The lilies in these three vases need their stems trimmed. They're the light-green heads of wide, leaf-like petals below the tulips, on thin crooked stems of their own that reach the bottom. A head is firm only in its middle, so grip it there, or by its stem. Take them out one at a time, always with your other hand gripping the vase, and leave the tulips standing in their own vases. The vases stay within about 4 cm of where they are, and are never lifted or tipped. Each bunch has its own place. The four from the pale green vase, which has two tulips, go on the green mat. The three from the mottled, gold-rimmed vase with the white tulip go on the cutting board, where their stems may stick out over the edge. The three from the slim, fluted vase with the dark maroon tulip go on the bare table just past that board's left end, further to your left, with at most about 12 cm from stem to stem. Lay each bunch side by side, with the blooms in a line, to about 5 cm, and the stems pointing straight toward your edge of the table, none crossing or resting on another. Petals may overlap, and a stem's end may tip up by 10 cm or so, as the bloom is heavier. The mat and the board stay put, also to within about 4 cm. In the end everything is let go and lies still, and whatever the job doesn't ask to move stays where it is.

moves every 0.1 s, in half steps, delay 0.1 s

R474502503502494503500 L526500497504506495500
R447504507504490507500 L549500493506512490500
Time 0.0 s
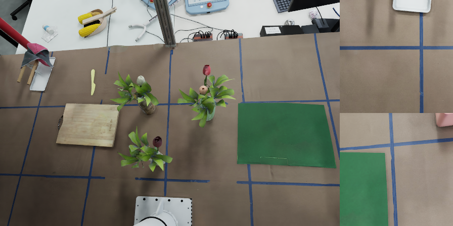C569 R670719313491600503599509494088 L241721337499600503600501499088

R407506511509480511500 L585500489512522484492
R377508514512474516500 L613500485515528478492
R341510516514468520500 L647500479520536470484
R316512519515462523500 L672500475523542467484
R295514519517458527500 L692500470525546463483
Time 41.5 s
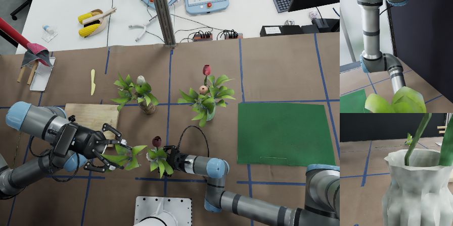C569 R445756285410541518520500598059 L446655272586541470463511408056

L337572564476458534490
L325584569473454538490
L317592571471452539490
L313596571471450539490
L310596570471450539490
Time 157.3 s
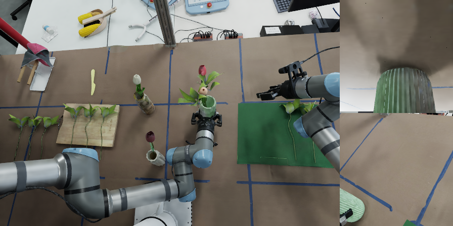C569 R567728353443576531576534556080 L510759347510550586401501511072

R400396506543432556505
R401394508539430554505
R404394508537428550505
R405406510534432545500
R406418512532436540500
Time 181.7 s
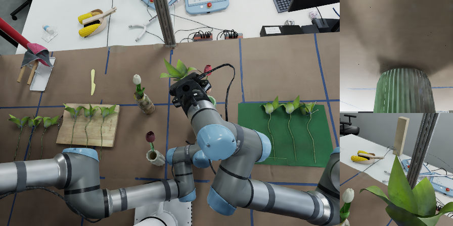C569 R490665334474562574589485543005 L510759347510550586401501511072

R541522451411516502495 L497502499500500500516
R564530475407516497495 L497502499500500500516
R588544497408514495495 L497500490495500503516
R604556513407514493495 L496498484490500503500
R620572522411514493495 L494496469481500504500
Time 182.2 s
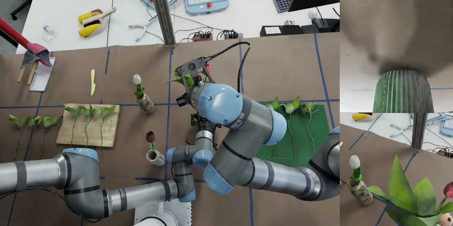C569 R498670329480589540592503539005 L509760346510551585401500511088

R628586527414514493495 L493494458474500503500
R638606530416512494495 L491492443464500504500
R647624529418512493495 L490490430456500507500
R651638528422512496495 L487484420449500508500
R652648525425512497495 L484478415445500508500
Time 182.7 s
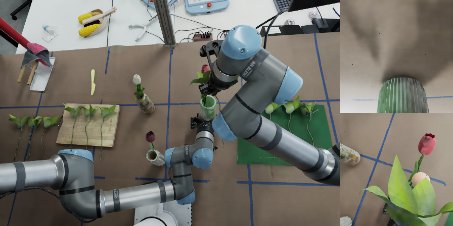C569 R518685333486599499594514530005 L509759338509566575401500512088

R650656521429514496495 L483466413444500506500
R648662518432514497495 L485458412444500506500
R643668514436514500495 L487442420448500506500
R639672511439514502496 L488428426453500506500
R637676508442514503496 L489410440462500505500
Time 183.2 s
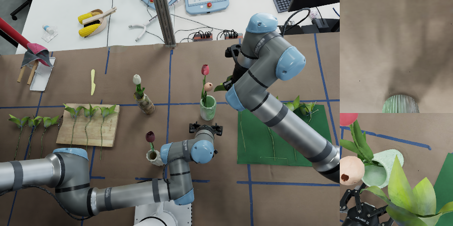C569 R540709336487593465596521518005 L507754324506584553401500512088

R634678505445514504496 L490396450468500504500
R626676503449514503496 L494382460474500503500
R618672502451514502496 L496372468478500501500
R597664501460512502496 L499372473480500502500
R581660501464508502496 L499378478482500501500
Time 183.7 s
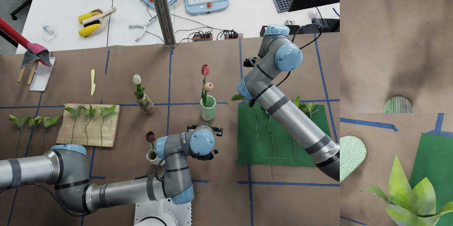C569 R559735337482579442597525505005 L505738317504592539401499512088

R559646499473506501496 L499392482487500501500
R541634500482504501496 L501404486488500500500
R524616498489502501496 L502430492493500499500
R512602498494502501496 L503452496
R505582497 L503470501
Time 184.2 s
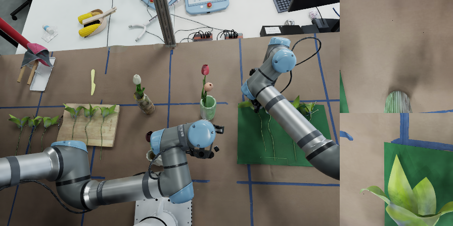C569 R567756337480573434597526500005 L505725314504594533401499512088

R501566497 L504480503
R499550498 L505486504
R497538499 L503490505
R497526499 L502494503
R497516499
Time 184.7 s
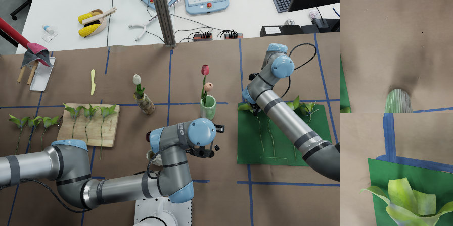C569 R567764337480572434596526499005 L505723314504594533401500512088

R497510499
R497506499
R497504499
hold
hold
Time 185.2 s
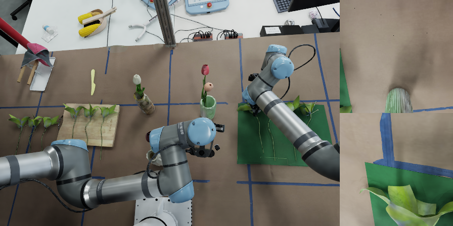C569 R567765337480572434596526499005 L505722315504594533401500512088

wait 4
R500498500500500500516
R502498499500500500516
R502498499500500500516
R502500499500500500516
R500500500500500500508
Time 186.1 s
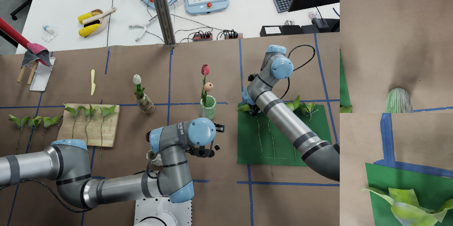C569 R566765337480572433596526499021 L505723315504594533401500512088

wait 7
R503494505
R505488509
R508474518
R510462526
R515444535
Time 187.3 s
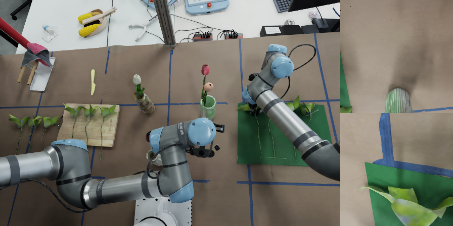C569 R567764338480572433596526499021 L505723314504594533401500512088

R521430541
R533410546
R543394547
R557374544
R569360541
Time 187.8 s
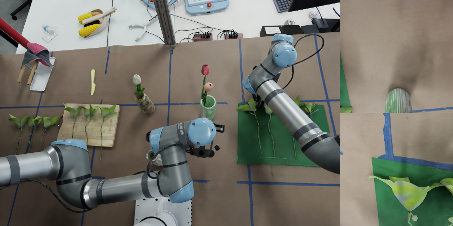C569 R572752344480572433597526499021 L505723314504594533401500512088

R580348533
R587340529
R588346522
R585354516
R575372511
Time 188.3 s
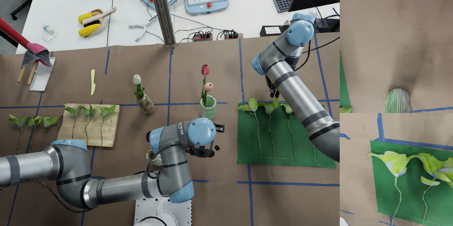C569 R585730349480572433597526499021 L505723314504594533401500512088

R565388509
R545420507
R528446505
R515468503
R506482503
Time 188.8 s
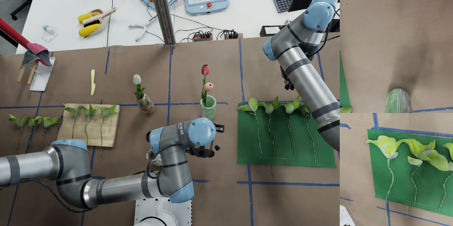C569 R593717349480572433597526498021 L505723314504594533401500512088

R502490503
R499494503
R499496503
R498496501
hold
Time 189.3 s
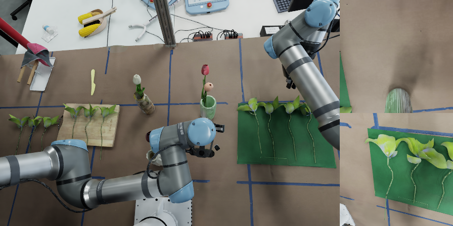C569 R593716350480572433596526499021 L505723314504594533401500512088

hold
hold
hold
hold
R500502500500500500540
R500502500500500500540
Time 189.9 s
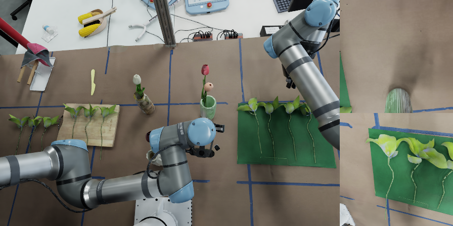C569 R593715350480572433596526499021 L505723314504594533401500512088

R500502500500500500540
R500502500500500500540
R500502500500500500540
R500502500500500500540
R500502500500500500527
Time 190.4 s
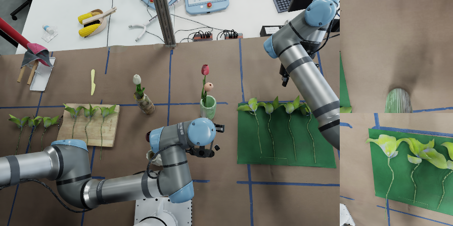C569 R593715350480572434596526499061 L505723314504594533401500512088

R500502500500500500528
R499502498500500500520
R501502497500500500507
hold
hold
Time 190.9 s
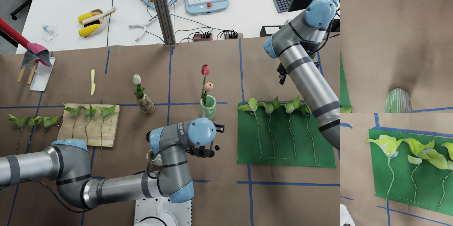C569 R593716350480572434596526499088 L505723314504594533401500512088

hold
hold
hold
hold
hold
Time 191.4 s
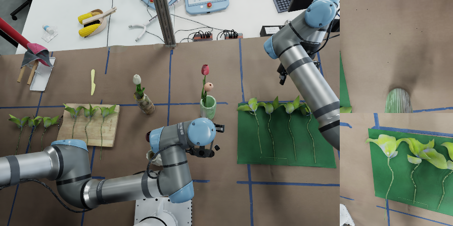C569 R593716350480572434596526499088 L505723314504594533401500512088

hold
hold
hold
hold
hold
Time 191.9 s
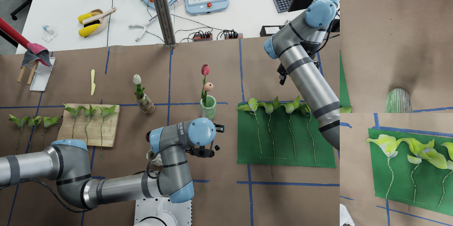C569 R593716350480572434596526499088 L505723314504594533401500512088

done
